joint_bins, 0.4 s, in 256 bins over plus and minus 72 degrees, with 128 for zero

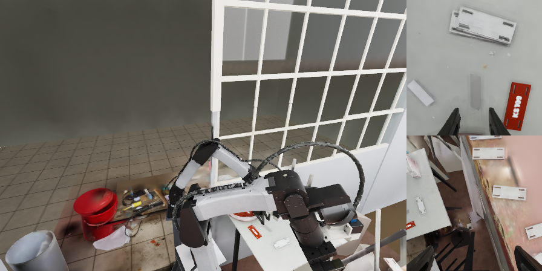R joints -14 78 99 -83 -7 -11, 258 -379 313, 46 -13 -88, -30 -95 -2, 93. L joints -17 121 87 -36 10 41, 383 -32 39, 19 -33 -92, -96 -26 -11, 35. Camera -136 -595 800, 31 86 -40, 94 -33 0

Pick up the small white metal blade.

128 128 128 128 128 128 255 128 131 127 131 128 129 92
